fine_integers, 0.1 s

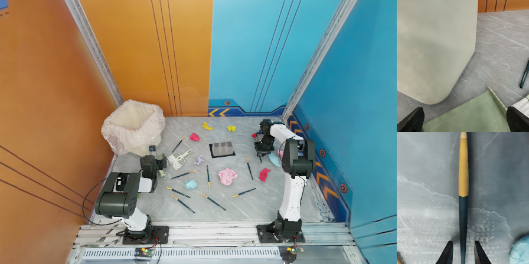R 410 -315 16, -4 1 -100, 2 -100 -1, 25. L 381 317 56, 89 13 -44, 10 -99 -11, 92. Camera -121 64 867, 65 0 -76, -1 -100 -1
41037,-31499,1645,-31325,-389,637,2470,38053,31668,5631,-25481,-392,-15837,9220

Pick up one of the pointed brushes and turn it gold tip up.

41619,-31493,732,-31403,-362,275,2392,38058,31670,5641,-25477,-391,-15841,9220
